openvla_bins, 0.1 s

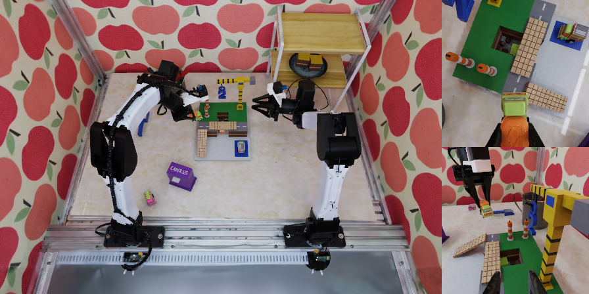R 131 -163 1013, -98 -11 17, 18 -86 48, 28. L -109 -121 998, 47 27 84, 33 83 -45, 24. Camera 968, -1 -48 -87

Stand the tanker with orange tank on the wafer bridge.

128 128 128 128 128 128 76 136 130 131 127 131 135 36
